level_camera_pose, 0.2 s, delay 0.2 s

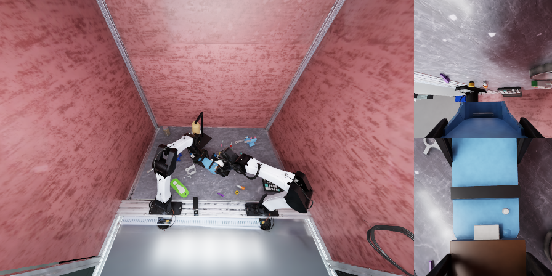R 98 744 351, -39 89 24, 52 0 85, 67. L 1 766 408, 61 71 -36, 51 0 86, 68. Camera 873, 1 77 64, 100 -1 0
R525686338461589524552500585067 L500692352561571464551500586068

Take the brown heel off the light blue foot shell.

R525686338458587525551500586026 L500692352561571464551500586027
